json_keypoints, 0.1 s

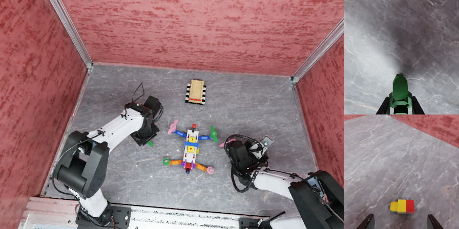R 311 -302 47, 66 -62 -41, -68 -73 1, 57. L 306 181 44, 0 1 -100, 72 -69 0, 25. Camera 25 54 827, 47 3 -88, 8 -100 1
{"right": {"points": [230.9, -226.7, 96.4, 337.0, -273.3, 46.7, 284.2, -329.9, 47.5]}, "left": {"points": [305.9, 180.6, 163.7, 322.7, 165.6, 43.7, 290.2, 196.9, 43.7]}}

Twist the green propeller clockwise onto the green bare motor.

{"right": {"points": [230.9, -226.6, 96.3, 337.5, -272.9, 46.8, 283.6, -330.5, 47.6]}, "left": {"points": [302.6, 177.3, 171.7, 313.3, 167.7, 51.5, 289.4, 190.0, 52.0]}}
